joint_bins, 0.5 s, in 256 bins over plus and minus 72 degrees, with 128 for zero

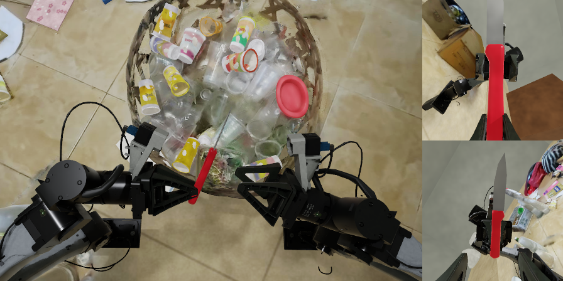R joints 60 35 39 5 -12 61, 107 -53 589, 30 94 17, 54 -2 -84, 59. L joints -48 43 47 -4 43 -60, 92 36 573, -1 -100 -1, -50 0 87, 18. Camera 47 -2 1085, 25 1 -97, 1 -100 -1

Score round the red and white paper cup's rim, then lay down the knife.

127 127 128 127 127 128 166 128 128 128 128 128 128 0
